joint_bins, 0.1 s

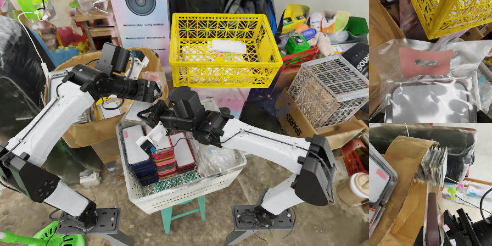R joints 56 85 70 -6 -9 -99, 242 97 979, 38 86 -34, 5 35 93, 14. L joints -29 88 96 -56 12 -13, 339 81 979, 47 -50 -73, -43 -85 30, 82. Camera -170 -26 1528, 57 -1 -82, -2 -100 0

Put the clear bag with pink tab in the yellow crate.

128 128 128 128 128 128 14 128 128 128 128 128 128 202
